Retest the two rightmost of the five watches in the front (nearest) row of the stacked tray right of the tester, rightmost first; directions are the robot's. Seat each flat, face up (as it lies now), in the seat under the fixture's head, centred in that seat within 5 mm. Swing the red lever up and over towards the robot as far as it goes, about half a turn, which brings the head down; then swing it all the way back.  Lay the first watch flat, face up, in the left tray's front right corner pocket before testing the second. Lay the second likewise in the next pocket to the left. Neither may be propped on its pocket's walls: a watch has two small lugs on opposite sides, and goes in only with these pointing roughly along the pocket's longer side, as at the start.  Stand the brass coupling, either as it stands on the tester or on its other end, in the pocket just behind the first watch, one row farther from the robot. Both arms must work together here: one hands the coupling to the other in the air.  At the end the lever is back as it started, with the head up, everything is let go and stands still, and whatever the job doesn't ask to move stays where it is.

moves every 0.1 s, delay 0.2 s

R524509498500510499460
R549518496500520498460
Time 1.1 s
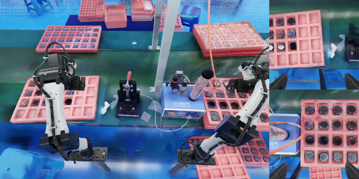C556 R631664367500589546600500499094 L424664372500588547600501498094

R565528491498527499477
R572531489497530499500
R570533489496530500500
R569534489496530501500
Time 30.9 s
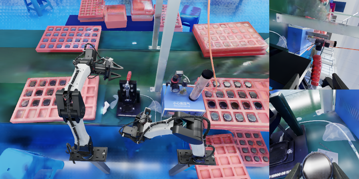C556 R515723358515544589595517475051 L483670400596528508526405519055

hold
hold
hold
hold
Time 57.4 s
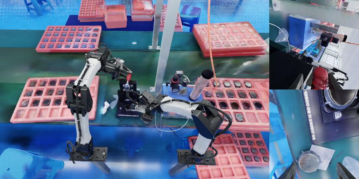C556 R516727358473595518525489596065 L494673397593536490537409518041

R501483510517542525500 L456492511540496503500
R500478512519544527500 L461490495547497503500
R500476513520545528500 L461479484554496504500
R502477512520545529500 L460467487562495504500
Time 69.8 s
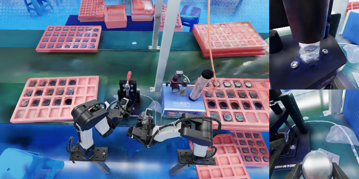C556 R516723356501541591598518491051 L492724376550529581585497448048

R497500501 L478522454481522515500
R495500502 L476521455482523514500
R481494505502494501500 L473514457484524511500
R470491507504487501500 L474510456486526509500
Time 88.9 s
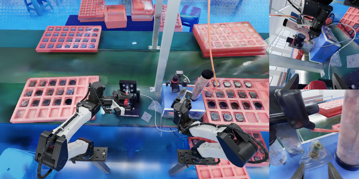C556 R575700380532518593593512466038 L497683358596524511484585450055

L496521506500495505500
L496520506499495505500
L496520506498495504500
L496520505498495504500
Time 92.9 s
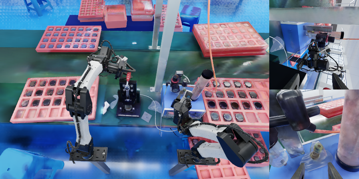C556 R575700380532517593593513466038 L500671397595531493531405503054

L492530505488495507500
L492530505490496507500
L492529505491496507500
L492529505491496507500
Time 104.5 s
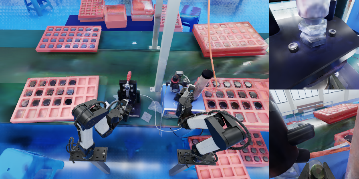C556 R581699392532510594593516467022 L491729376548534581586499449048

L504482505506499495500
L503487505505499497500
L501494504503499498500
L500498503
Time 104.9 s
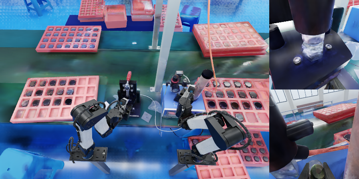C556 R581699392532510594593515467022 L492725377550528582586498449048

hold
L499504501
L500504501
L500504501
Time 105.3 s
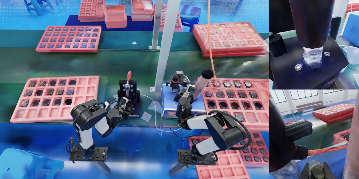C556 R581699391533510594593515466022 L492723377550525583586497449048

L500504501
L499503500
L499503499
L499502499
L499502499
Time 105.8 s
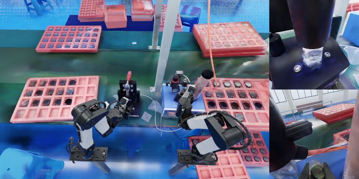C556 R581699392533510594593515466022 L492723378550525583586497449048

L498502499
L499502499
L499502499
L499502499
L499502499
L499502499
R501500486500503500500 L492517482489507509500
R501502473499506500500 L485532464479514517500
R498508462497505498500 L482527455478519518500
R499509459495504498500 L482521453479521516500
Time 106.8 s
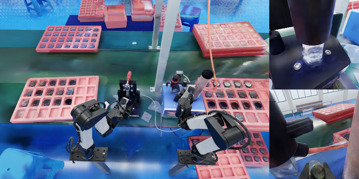C556 R580700390533511594593514466022 L491724376550529581585498448048

R497513463490500498500 L481518455481523513500
R495516466486496499500 L478517454481525511500
R497514470485494501500 L473512458484525509500
R501516472483494501500 L473507459486527507500
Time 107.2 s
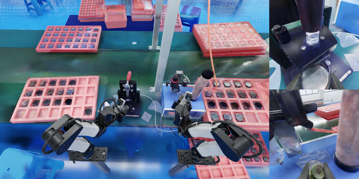C556 R575701379531513594594511468022 L485720369557541571578500437048

R501516473481493503500 L466498472493520506500
R495515473480491506500 L460485485502514504500
R479501472483487516500 L454483491508509503500
R467489469486484526500 L451487491511507504500
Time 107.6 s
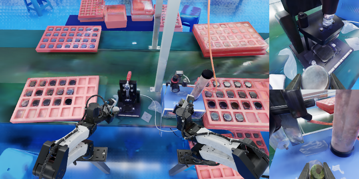C556 R574701371524524594596512473022 L470718366560548564572501431048

R453480466487480533500 L450493490511505504500
R445475464488478537500 L449492492512504505500
R438476463486475539500 L448491495512503504500
R435475463485474541500 L447492497512502504500
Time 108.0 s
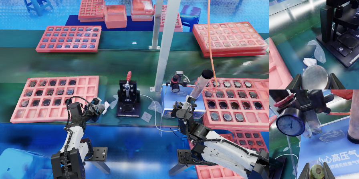C556 R562694363498533594593535490022 L446716368550545574579513439048

R442480471480479541500 L447492498512501503500
R447482477475484541500 L446490499513500503500
R449481486472487541500 L449491498512498501500
R448481491470488540500 L452494497510497498500
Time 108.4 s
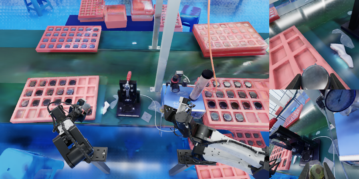C556 R542687354461536585574567505022 L422717370538544582584521450048

R450480498470490540500 L469502497506499493500
R452474503472492541500 L481507499503501489500
R456473505475494538500 L497510500501503487500
R460471505479495536500 L506510498501504486500
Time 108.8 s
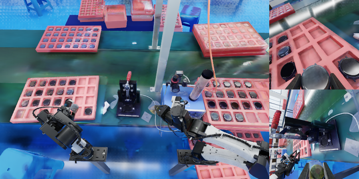C556 R528688353442544569550585488022 L404720370530542586589522459048

R468475505484496528500 L510502498502504489500
R476480506488497522500 L509495498504504491500
R484478506493498516500 L508489499505503493500
R490476504497499513500 L508489499505503493500
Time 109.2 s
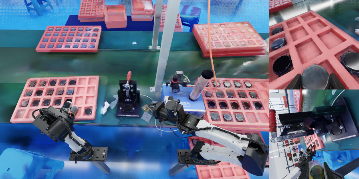C556 R519689355431543558530590469022 L403726370533543584590514458048

R493474503500499511500 L509490498505503492500
R494474503501499510500 L509490498505503492500
R495476503501499509500 L509491499504503493500
R496477503501499508500 L508494499503502494500
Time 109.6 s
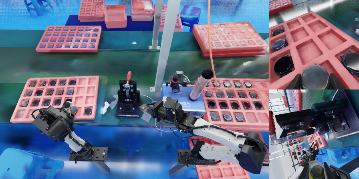C556 R517689356429542556525590465022 L403726370533542585590515458048

R497480503501500506500 L507496499501502495500
R498486501501500504500 L505498499500501496500
R499493500 L503500499
R501497499
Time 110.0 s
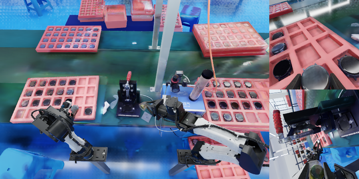C556 R516685357426537556520592465022 L404724370536538585589512456048

hold
hold
hold
hold
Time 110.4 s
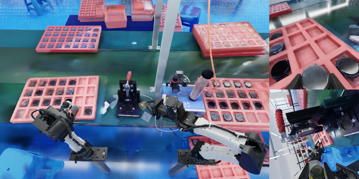C556 R515684357426536556518592465022 L405723370538537585589510456048

hold
hold
hold
R500502500
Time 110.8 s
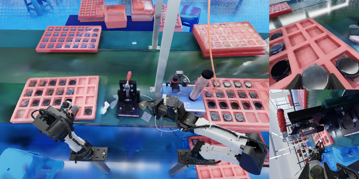C556 R515683356425535556518592466022 L405723370538537585589510456048

R500502500
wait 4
R500502499
hold
L500505498499499498500
L500510497498499497500
L500509497498499497500
L501509497498499497500
L501508497498500497500
L501509497498500497500
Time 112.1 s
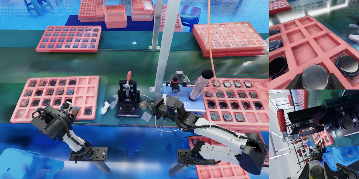C556 R515683356425535556518592466022 L405726369538538584590506456048

L502509497498500497500
L502507497498500497500
L502507498498500497500
L502506498
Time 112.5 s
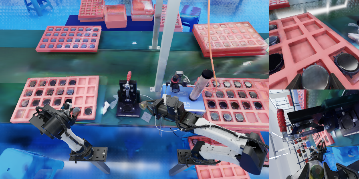C556 R515683356425536556518592466022 L405729369540538583590501457048

L501503498
L501503498
L501503498
L501503498
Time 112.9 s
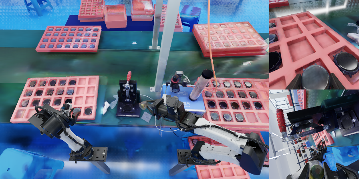C556 R516683356426536556518592465022 L406729368540538583590500456048

L501503498
L501503498
L501502498
L501502499
L501502499
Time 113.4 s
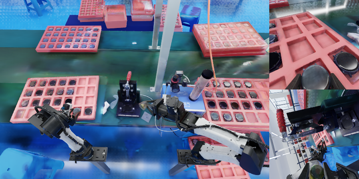C556 R516683356426536556518592465022 L406730368541538583590500456048

L501502499
L501502499
L501502499
L501502499
L501502499
L501502499
L501502499
L501502499
L501502499
L501502499
L501502499
L501502499
L501502499
L500502499
L500502499
L501502499499500499514
L501502499499500499512
L500502499499500500509
L498502500
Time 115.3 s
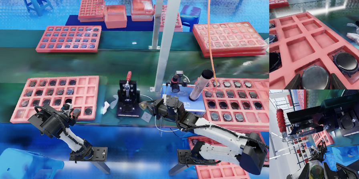C556 R516683356426536556518592465022 L406729368541537583590499456054

L498502500
L498502500
L493486503503499508500
L489470505507499515500
L501459503506499512495
L515450502506500506495
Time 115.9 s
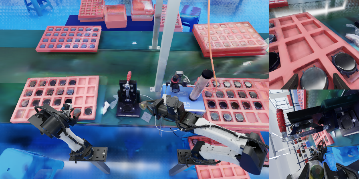C556 R516683356426536556518592465022 L406729368541538583590499456057

L538449501504503498495
L554452501502505492493
L562453502502506490495
L561452502501505490493
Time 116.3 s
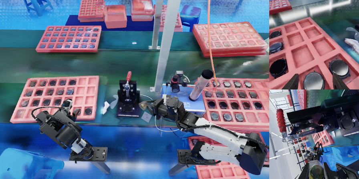C556 R516683356426536556518592465022 L410718368536542583591505458055

L559452502502505491493
L558453502502504491493
L554454502504501491495
L550454503506498492500
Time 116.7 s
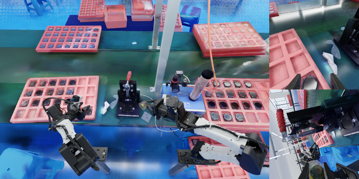C556 R516683356426536556518592465022 L430705367545541580588497452048

L548459498511495494500
L547462494516493496500
L542463492521493497500
L536458494524492496500
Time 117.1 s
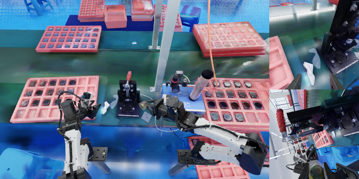C556 R516683356426536556518592465022 L450697364550540577586491449046

L529453497525490493500
L527448497527490490500
L526438496529488484500
L526429495530488478500
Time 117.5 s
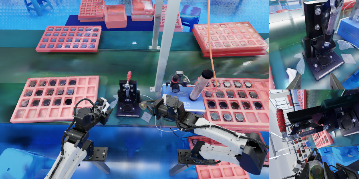C556 R516683356426536556518592465022 L467696356553534577583498444046

L537428488528492473500
L545432482523496470500
L550446479517500473500
L549453480513503475500
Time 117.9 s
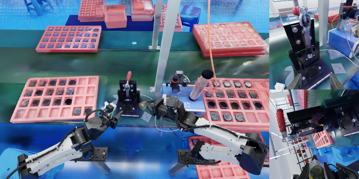C556 R516683356426536556518592465022 L483690349558519580580505441046

L542457491510502477500
L540459498508502480500
L533458504507501482500
L530454505506501482500
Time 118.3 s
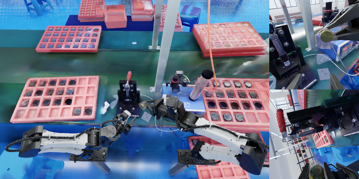C556 R516683356426536556518592465022 L499693344561515578577509437046

L521446503507502479500
L514447501507502480500
L509451498506502481500
L508453498506502482500
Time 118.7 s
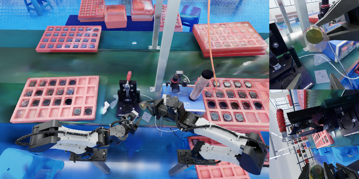C556 R516683356426536556518592465022 L506695345560516578578511438046

L508454498506503483500
L508454498506503483500
L507458498506503484500
L505465497505503486500
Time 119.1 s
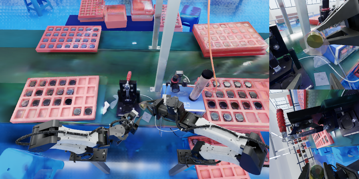C556 R516683356426536556518592465022 L507693345560514579578509438046

L503474498503502489500
L502482498502502492500
L502489499501502494500
L501495498500502497500
